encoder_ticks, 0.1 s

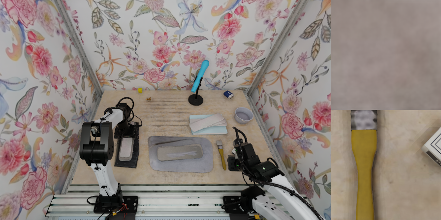R joints 20 39 26 -48 11 19, 184 -271 82, 52 -2 -85, -4 -100 0, 39. L joints 0 109 74 -55 0 -2, 341 301 34, -1 1 -100, 2 -100 -1, 75. Camera -124 67 863, 64 1 -77, 0 -100 -1
2278,2488,2345,1503,2178,2267,39,2046,3294,2891,1421,2048,2028,75

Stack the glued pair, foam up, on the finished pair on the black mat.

2278,2488,2345,1503,2178,2267,39,2047,3305,2887,1429,2053,2029,70
